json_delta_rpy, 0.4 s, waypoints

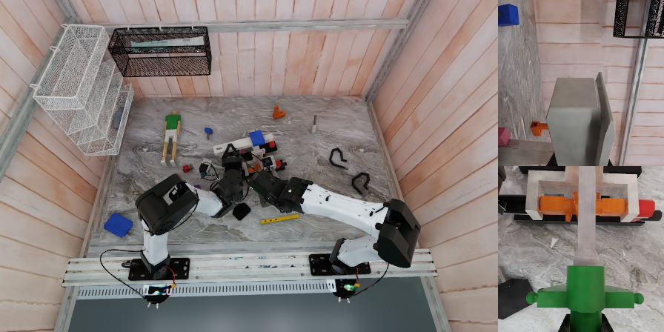R 228 -78 129, 54 10 -83, 24 -97 5, 20. L 383 56 153, 100 8 -1, 1 1 100, 24. Camera -148 -5 966, 49 0 -87, -2 -100 -1

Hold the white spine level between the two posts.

{"right": {"position": {"x": 18.0, "y": 8.1, "z": 0.5}, "rotation": {"roll": 0.7, "pitch": 0.2, "yaw": 0.7}, "grip": 0.00}, "left": {"position": {"x": 0.0, "y": -0.1, "z": 0.1}, "grip": 0.00}}
